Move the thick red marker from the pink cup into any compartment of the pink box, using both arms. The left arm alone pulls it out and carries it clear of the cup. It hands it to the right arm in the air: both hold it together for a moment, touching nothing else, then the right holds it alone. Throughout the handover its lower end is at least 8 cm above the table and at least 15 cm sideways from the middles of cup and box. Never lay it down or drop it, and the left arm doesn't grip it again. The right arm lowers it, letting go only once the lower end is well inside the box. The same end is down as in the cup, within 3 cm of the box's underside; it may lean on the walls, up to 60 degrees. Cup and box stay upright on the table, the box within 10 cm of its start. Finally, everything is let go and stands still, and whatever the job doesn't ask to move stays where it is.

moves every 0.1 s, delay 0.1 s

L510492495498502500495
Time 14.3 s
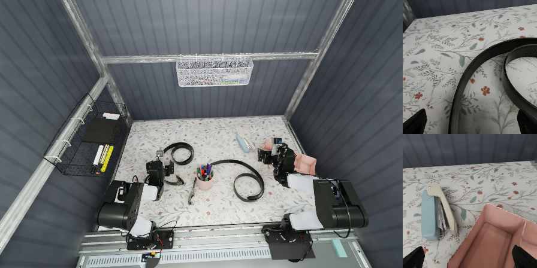C551 R589695378495541591600505503094 L440704367488544589599513507094

L520485490496505499495
L536471483494509499490
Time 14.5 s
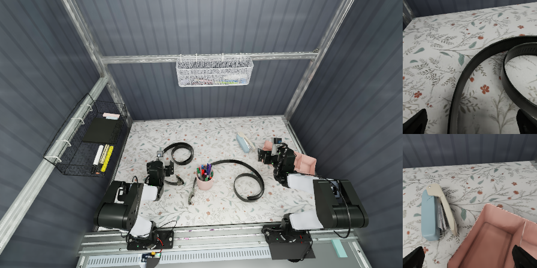C551 R589695378495541591600505503094 L441704366489546588599513505091

L545461480492510498490
L551460475489511499490
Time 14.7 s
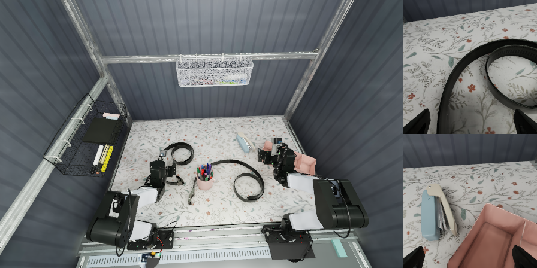C551 R589695378495541591600505503094 L448698364496546589599512498084

L550466470485510500490
L548473465482510501490
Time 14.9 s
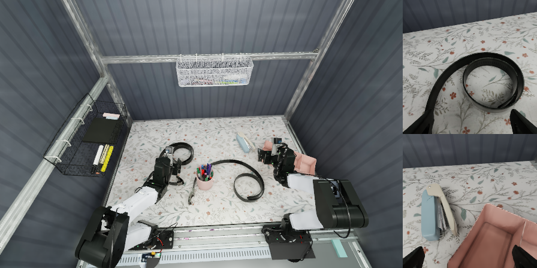C551 R589695378495541591600505503094 L459688362505546589599510489077

L545475463481509502490
L546475462481509502490
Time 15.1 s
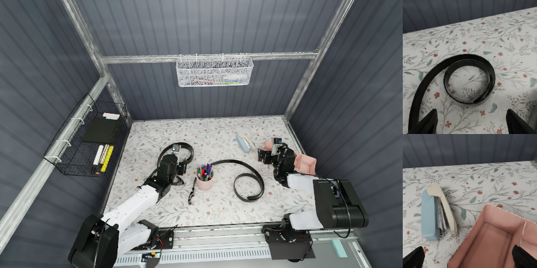C551 R589695378495541591600505503094 L469682358513552585598508480069

L547475461482510502490
L547484462483510503490
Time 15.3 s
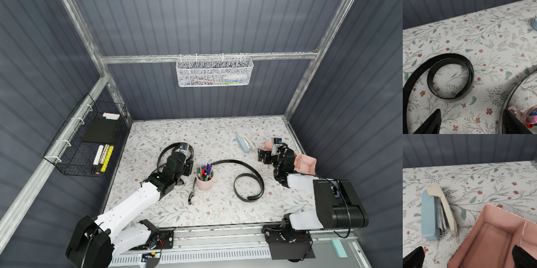C551 R589695378495541591600505503094 L480676354521557579596506471062

L547495463483510503490
L536506469485508504490
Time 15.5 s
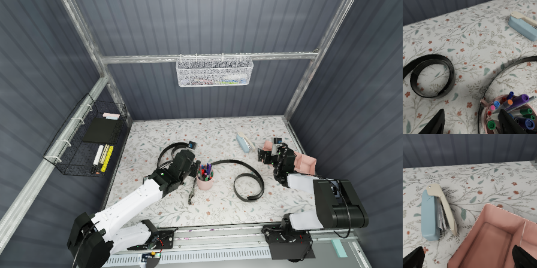C551 R589695378495541591600505503094 L490671348528562573593503462055

L527507476488506503490
L512504486492502501490
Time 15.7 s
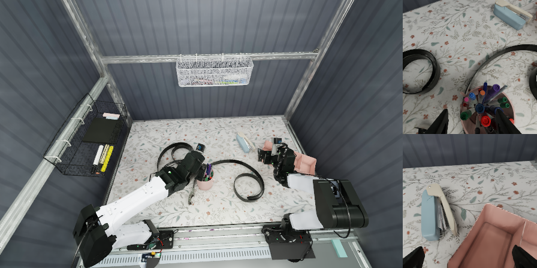C551 R589695378495541591600505503094 L497673344530568566590502457047

L505499493495500500490
L501496497498499499490
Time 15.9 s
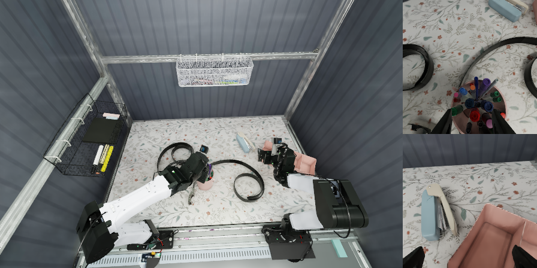C551 R589695378495541591600505503094 L499674342530571563589502455040

L501494498499499499490
L502494499500500499490
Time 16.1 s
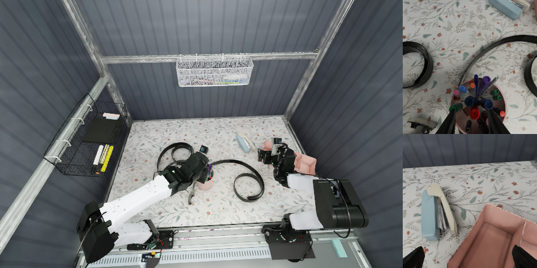C551 R589695378495541591600505503094 L498675341530572563590501456032

L502494499500500499491
L502494499500500499494
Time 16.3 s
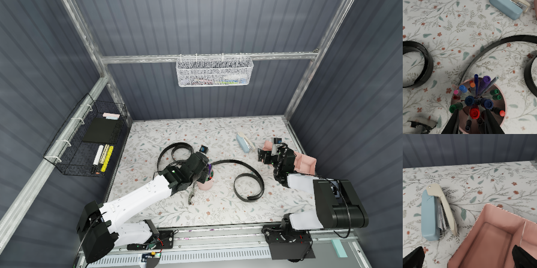C551 R589695378495541591600505503094 L498674341530572562590501456025

L502496499
hold
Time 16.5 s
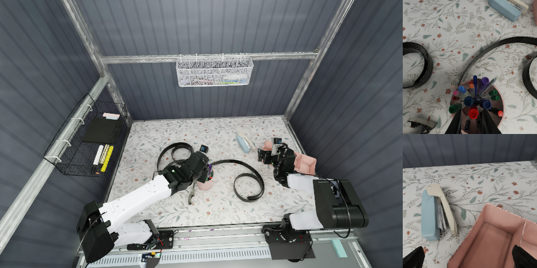C551 R589695378495541591600505503094 L499673341530572563590500456022

hold
hold
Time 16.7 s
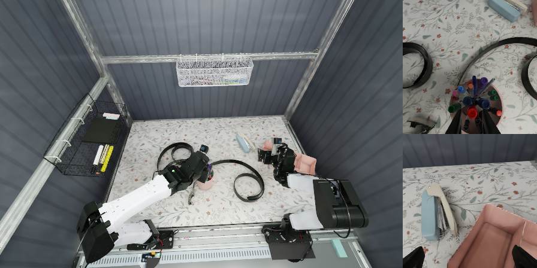C551 R589695378495541591600505503094 L499673341531572562590500456021

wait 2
L501503502
L502505504
L502507504
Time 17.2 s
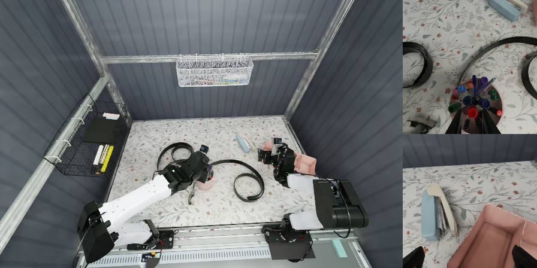C551 R589695378495541591600505503094 L499673341530572562590500456021

L502508504
L501509503
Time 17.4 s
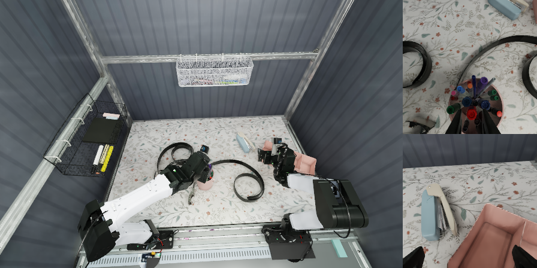C551 R589695378495541591600505503094 L500674341530573562590500456021

L499513502
L498516501
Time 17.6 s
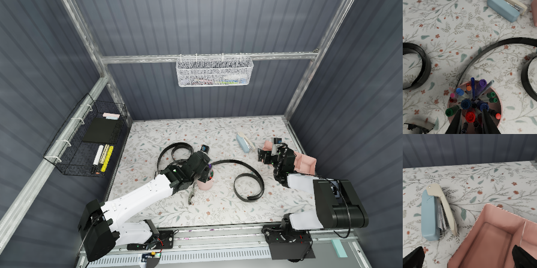C551 R589695378495541591600505503094 L500674342531572562590500456021

L498517501
L499515502
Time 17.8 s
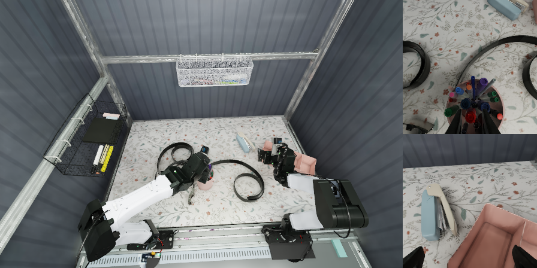C551 R589695378495541591600505503094 L500676342531572562590500456021

L499515502
L498514501
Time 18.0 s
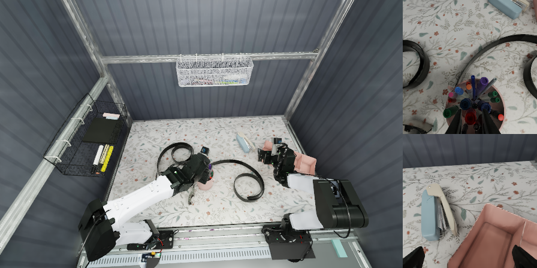C551 R589695378495541591600505503094 L500678342531572562590500456021

L498513501
L498512501
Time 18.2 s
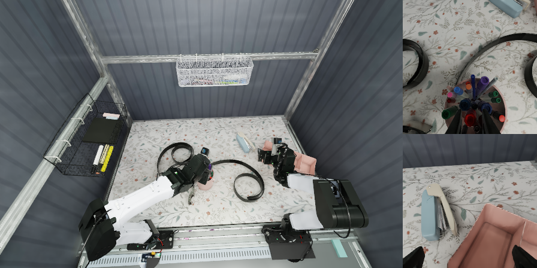C551 R589695378495541591600505503094 L500679342531572562590500456021

L498511501
L498511501
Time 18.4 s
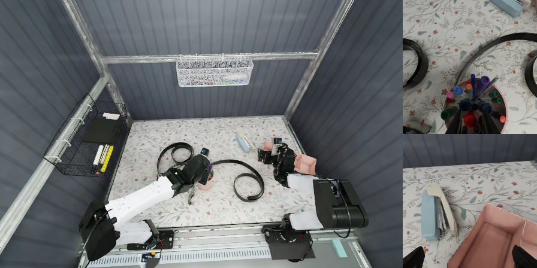C551 R589695378495541591600505503094 L500679342531572562590500456021

L498510501
L498509501
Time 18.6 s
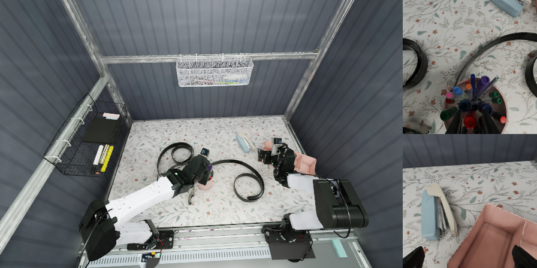C551 R589695378495541591600505503094 L500680342531572562590500456021

L497508501
L497509500
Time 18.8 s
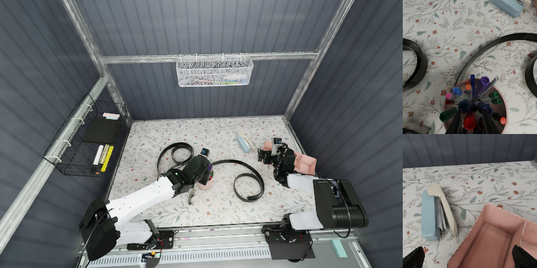C551 R589695378495541591600505503094 L500680342531572562590500456021

L497507500
L499503500
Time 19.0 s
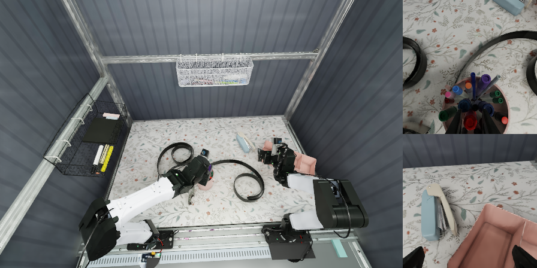C551 R589695378495541591600505503094 L500682342531572562590500456021

hold
hold
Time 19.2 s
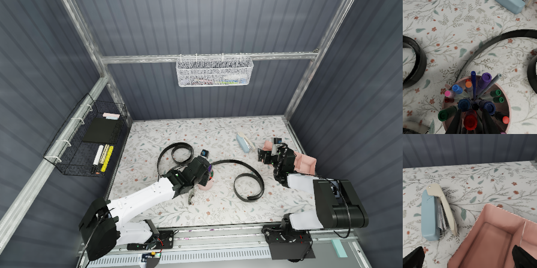C551 R589695378495541591600505503094 L500682342531572562590500456021

hold
hold
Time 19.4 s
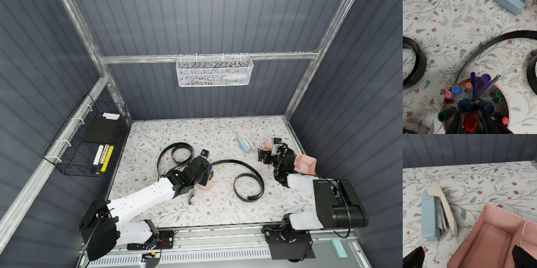C551 R589695378495541591600505503094 L500682342531572562590500456021

hold
L498500501
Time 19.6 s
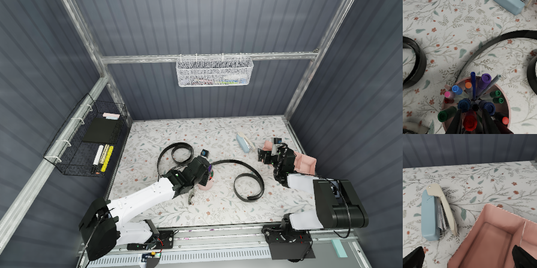C551 R589695378495541591600505503094 L500682342531572562590500456021

L498500501
L498500501500500500495
L498500501500500500495
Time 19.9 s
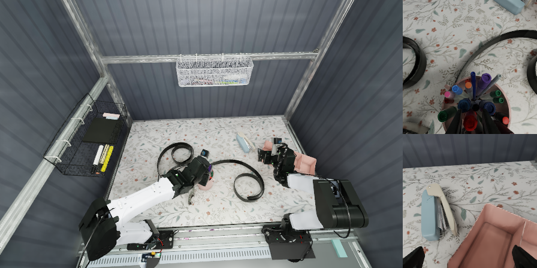C551 R589695378495541591600505503094 L500682342531572562590500456020

L498500501500500500491
L498499501500500500492
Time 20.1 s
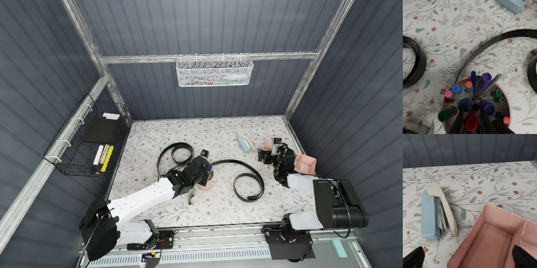C551 R589695378495541591600505503094 L500683342531572562590500455016

L499499501500500500493
L499499501500500500495
